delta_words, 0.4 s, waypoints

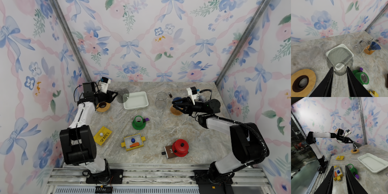R 166 592 426, -99 -11 5, 1 33 94, 28. L -198 659 560, 55 47 69, 84 -27 -48, 30. Camera 879, 1 78 63, 100 -1 0

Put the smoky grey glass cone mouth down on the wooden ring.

R down 5 away 2 tipnear 1 open 1 L left 108 down 60 away 27 tipnear 18 ccw 4 tipleft 22 close 30
